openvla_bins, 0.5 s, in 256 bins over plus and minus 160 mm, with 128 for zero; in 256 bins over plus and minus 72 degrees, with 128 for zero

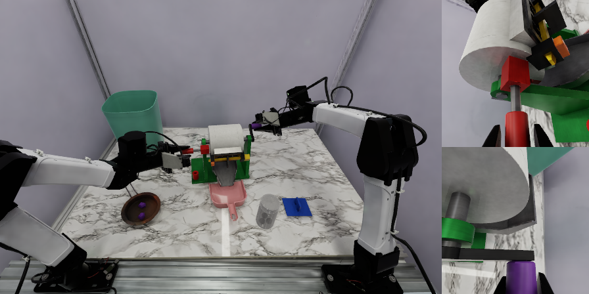R 145 -83 778, -82 18 54, -9 -98 20, 23. L -122 17 685, 79 -20 58, 6 97 25, 27. Camera 636, 1 -77 -64

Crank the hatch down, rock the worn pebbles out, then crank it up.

130 136 107 128 128 128 48 128 129 128 128 128 128 70
